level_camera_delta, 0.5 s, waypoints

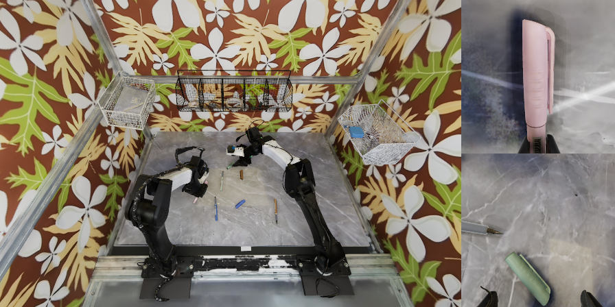R 27 831 623, -67 74 9, -7 -18 98, 59. L -155 865 438, 7 99 13, 92 -1 -39, 10. Camera 884, 0 78 63, 100 0 0

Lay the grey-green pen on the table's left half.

R486517499502499500499 L501486500500501499520
